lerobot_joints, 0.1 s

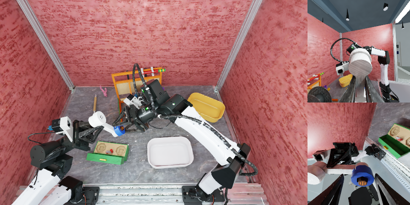R joints 45 89 100 -53 -53 53, 168 59 372, -25 88 -41, 14 -39 -91, 67. L joints -21 35 27 50 47 -31, 146 121 421, 24 -86 45, -96 -27 -2, 18. Camera -131 -60 883, 63 -1 -77, -1 -100 0
{"right_j1.pos": 45.1, "right_j2.pos": 88.6, "right_j3.pos": 99.5, "right_j4.pos": -52.6, "right_j5.pos": -52.8, "right_j6.pos": 52.7, "right_grip.pos": 73, "left_j1.pos": -20.5, "left_j2.pos": 35.1, "left_j3.pos": 26.6, "left_j4.pos": 50.0, "left_j5.pos": 46.7, "left_j6.pos": -30.7, "left_grip.pos": 19}

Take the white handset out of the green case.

{"right_j1.pos": 45.8, "right_j2.pos": 88.4, "right_j3.pos": 98.3, "right_j4.pos": -52.3, "right_j5.pos": -51.0, "right_j6.pos": 53.6, "right_grip.pos": 74, "left_j1.pos": -20.5, "left_j2.pos": 35.1, "left_j3.pos": 26.6, "left_j4.pos": 50.0, "left_j5.pos": 46.7, "left_j6.pos": -30.7, "left_grip.pos": 3}
